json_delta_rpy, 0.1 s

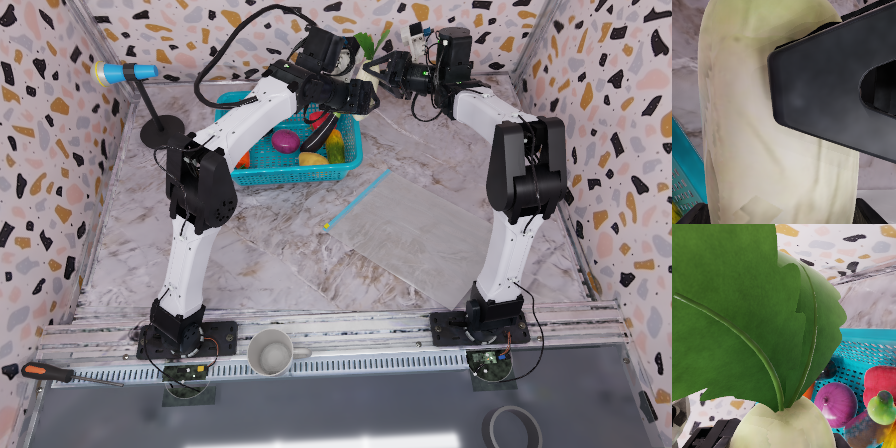R 514 -104 233, 45 86 -22, 33 -39 -86, 41. L 464 -83 195, 40 -64 -66, -51 -75 42, 68. Camera -187 8 842, 47 -2 -88, -4 -100 0

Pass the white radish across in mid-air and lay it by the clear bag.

{"right": {"position": {"x": -0.9, "y": -12.6, "z": -4.1}, "rotation": {"roll": -1.7, "pitch": -0.1, "yaw": -0.7}, "grip": 0.33}, "left": {"position": {"x": -4.5, "y": 12.5, "z": 2.2}, "rotation": {"roll": 0.9, "pitch": 1.3, "yaw": 1.4}, "grip": 0.77}}
